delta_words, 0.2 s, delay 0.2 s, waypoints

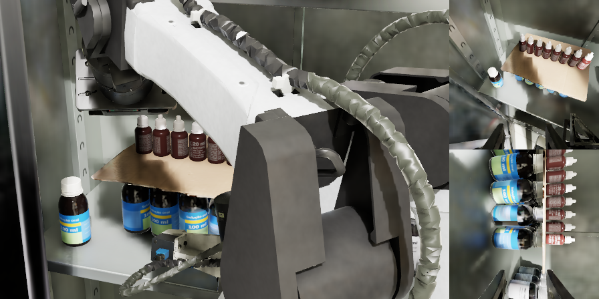R 21 430 737, -7 21 98, 7 -97 22, 41. L -106 229 694, -7 55 84, 100 0 8, 40. Camera 526, 0 39 92, 100 0 0

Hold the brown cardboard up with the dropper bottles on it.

R left 23 up 23 away 26 tipaway 11 ccw 3 tipright 4 close 1 L up 1 near 1 tipaway 0 close 1
